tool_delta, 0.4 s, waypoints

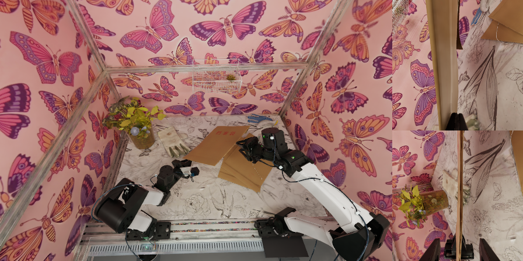R 195 627 420, -52 59 61, 41 81 -43, 40. L -42 750 426, 59 14 80, 39 81 -43, 3. Camera 891, -1 77 64, 100 2 0

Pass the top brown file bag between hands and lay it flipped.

R500499500500500499501 L500500500500500500497
